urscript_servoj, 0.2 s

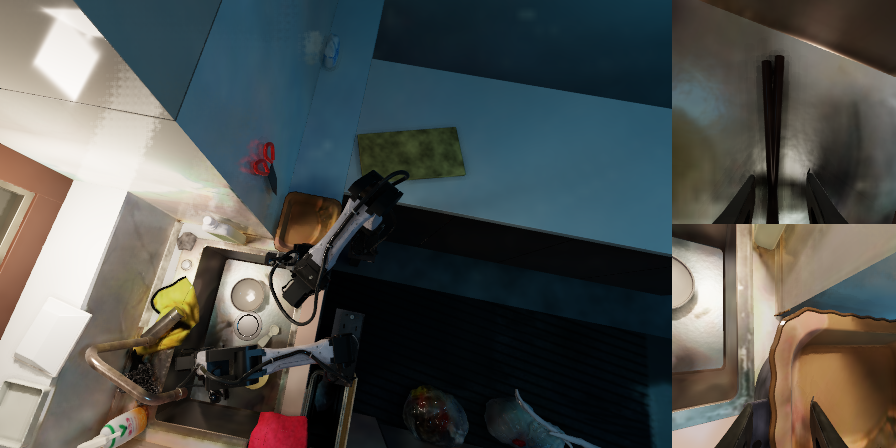R joints 60 90 61 -68 39 55, 213 -42 111, 51 -38 -77, 0 -90 44, 38. L joints 18 157 97 -25 -24 -92, 417 406 -193, -4 42 -91, 94 33 11, 34. Camera 55 106 1088, 6 -26 -96, -98 -21 0
servoj([1.0385, 1.5646, 1.0726, -1.1799, 0.6862, 0.9600]) # right
rq_move(150) # right
servoj([0.3096, 2.7432, 1.6976, -0.4403, -0.4135, -1.5988]) # left
rq_move(159) # left

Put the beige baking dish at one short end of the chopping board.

servoj([1.0397, 1.5729, 1.0577, -1.1845, 0.6794, 0.9608]) # right
rq_move(154) # right
